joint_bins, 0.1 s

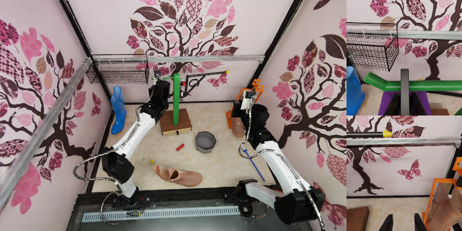R joints 5 62 57 -1 7 1, 386 -286 379, 99 -2 -11, -2 -100 0, 24. L joints -30 98 102 -16 -39 -7, 477 145 429, 97 17 -16, 17 -99 -2, 18. Camera -137 84 911, 64 -3 -77, -4 -100 0

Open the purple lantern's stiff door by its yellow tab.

128 128 128 128 128 128 67 128 128 127 129 128 129 0
